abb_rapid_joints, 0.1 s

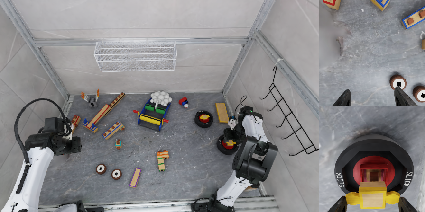R joints -27 108 84 -66 0 -19, 312 -464 79, 0 -1 -100, -14 -99 1, 63. L joints 7 71 67 -66 0 -1, 265 342 177, 33 5 -94, 15 -99 0, 55. Camera -67 -30 912, 61 -4 -79, -5 -100 2
T_ROB_R: MoveAbsJ [-26.7,107.5,83.7,-65.6,0.3,-19.0], vmax, fine, tool0;
T_ROB_R: g_MoveTo 62.7;
T_ROB_L: MoveAbsJ [7.4,71.5,67.3,-66.4,-0.3,-0.9], vmax, fine, tool0;
T_ROB_L: g_MoveTo 54.6;

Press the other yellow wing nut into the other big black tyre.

T_ROB_R: MoveAbsJ [-26.7,107.9,82.5,-63.0,0.3,-19.2], vmax, fine, tool0;
T_ROB_R: g_MoveTo 22.0;
T_ROB_L: g_MoveTo 55.8;
